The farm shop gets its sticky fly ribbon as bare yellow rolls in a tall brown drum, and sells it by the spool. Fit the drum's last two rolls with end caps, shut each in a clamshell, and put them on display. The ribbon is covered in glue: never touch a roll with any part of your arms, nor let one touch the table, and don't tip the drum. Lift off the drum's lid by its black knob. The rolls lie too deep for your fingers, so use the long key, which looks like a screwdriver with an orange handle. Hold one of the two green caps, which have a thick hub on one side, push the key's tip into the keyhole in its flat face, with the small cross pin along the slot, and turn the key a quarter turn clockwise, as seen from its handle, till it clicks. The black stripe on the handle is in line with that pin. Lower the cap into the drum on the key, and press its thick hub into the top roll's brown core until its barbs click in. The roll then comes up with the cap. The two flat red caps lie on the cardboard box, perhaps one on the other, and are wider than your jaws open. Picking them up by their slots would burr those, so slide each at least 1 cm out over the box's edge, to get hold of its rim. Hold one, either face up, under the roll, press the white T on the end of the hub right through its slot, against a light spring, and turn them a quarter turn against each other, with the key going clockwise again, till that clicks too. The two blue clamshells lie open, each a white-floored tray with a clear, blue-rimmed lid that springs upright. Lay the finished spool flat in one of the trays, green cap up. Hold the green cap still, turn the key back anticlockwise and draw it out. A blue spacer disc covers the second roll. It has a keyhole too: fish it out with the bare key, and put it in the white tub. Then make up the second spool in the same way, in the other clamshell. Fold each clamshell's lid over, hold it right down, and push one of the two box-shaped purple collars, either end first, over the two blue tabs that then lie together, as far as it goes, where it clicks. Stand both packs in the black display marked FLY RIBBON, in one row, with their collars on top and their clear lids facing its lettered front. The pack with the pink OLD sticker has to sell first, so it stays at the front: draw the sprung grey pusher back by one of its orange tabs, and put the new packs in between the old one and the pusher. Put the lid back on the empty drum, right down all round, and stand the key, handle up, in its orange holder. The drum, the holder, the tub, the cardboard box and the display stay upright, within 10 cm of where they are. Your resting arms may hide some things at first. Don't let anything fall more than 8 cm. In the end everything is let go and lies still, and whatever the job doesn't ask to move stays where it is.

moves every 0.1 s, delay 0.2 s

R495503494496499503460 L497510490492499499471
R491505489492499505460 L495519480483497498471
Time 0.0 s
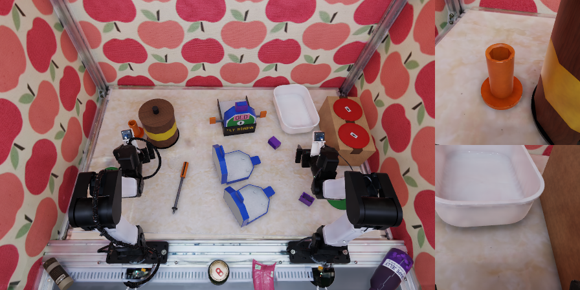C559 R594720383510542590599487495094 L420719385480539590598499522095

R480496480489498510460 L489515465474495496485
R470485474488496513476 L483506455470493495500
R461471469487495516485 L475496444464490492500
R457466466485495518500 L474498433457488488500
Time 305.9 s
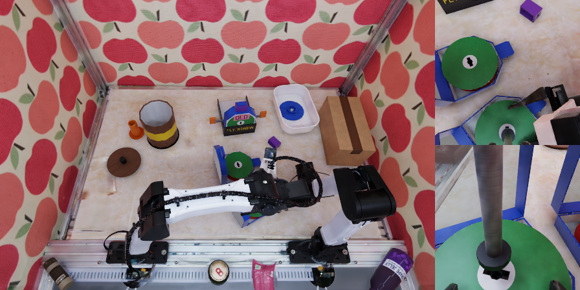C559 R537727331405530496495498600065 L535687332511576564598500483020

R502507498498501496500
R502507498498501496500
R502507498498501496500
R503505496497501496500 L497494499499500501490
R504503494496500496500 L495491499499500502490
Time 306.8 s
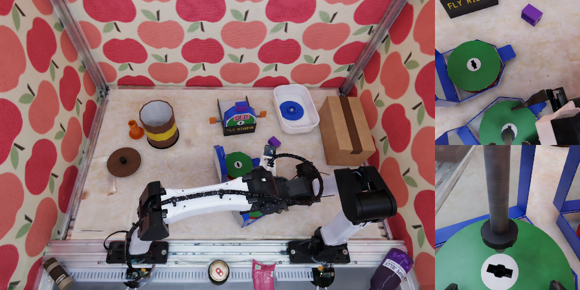C559 R538727330406533495495499600065 L534681332512575565598500483020

R546471488492508478500 L461445515501499488490
R546470488488509478500 L456444517502499487490
R538476488478512480500 L451456518500500491490
R531482489471515482500 L449472518498501497490
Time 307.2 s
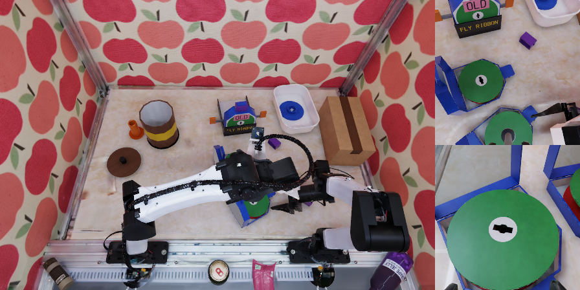C559 R550723329415553503505502600065 L525661336520571568598487485020

R524487492466522483524 L449492520495502504490
R521489497463529482524 L449505521493504509490
R518491498464535481513 L449513522492505511490
R518490500466538480500 L449515523492507510490
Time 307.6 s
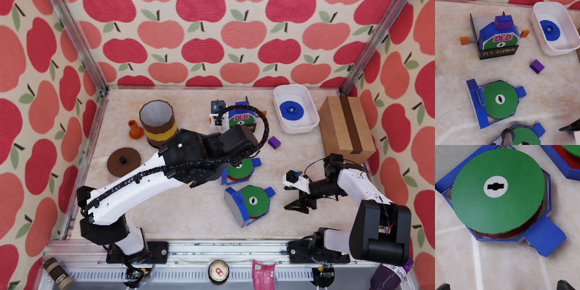C559 R561720328430571500523523594082 L504647344521567571597480490019

R517490501470541480500 L449515524493508509490
R517489503473543479500 L451515525494509507490
R517489504478546479500 L454514527496510506490
R517488505481547479500 L456514530497511504490
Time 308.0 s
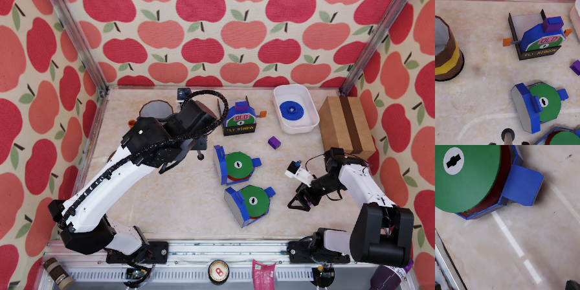C559 R568720328448585494560541568088 L480649353511573568599491494019

R517488506486549479500 L456512533499512503490
R517488508489551479500 L456510536501512503490
R516488509494552480500 L458508539503512502490
R517488510498553480500 L459507543505511501490
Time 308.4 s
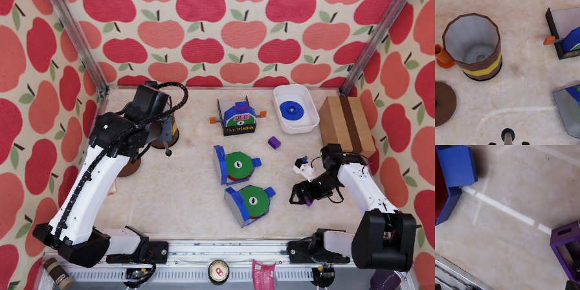C559 R574720327468595493591532527088 L456653361503576564600498498020

R517487511502553482500 L460508547505510500490
R516487511505552483500 L460510552505508499490
R513487510508546486500 L461515559504506498490
R510488510510540488500 L461518563504505497490
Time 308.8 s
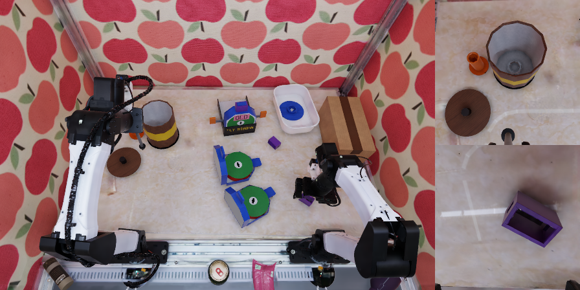C559 R580720327489599496597510480088 L435655369498576565600503500020

R506489509509530493500 L463517564506503497490
R502491508508521496500 L463512565508502497490
R498493507507512500500 L474507566509502497490
R495493506506505502500 L481505568509502497490
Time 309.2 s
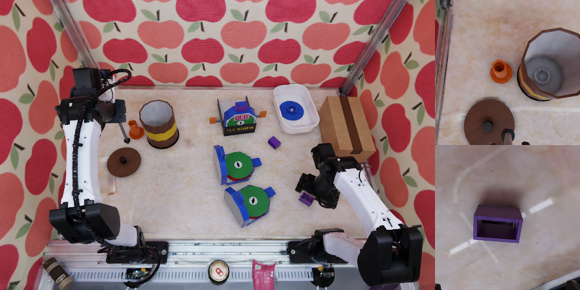C559 R583719328504600501585497448088 L419664382495579561600504504020

R495493506506502503500 L494507565508504497490
R494494506506501503500 L499509560508504497490
R494494506505501503500 L503509548507505496490
R494494506505501503500 L505506538506505496490
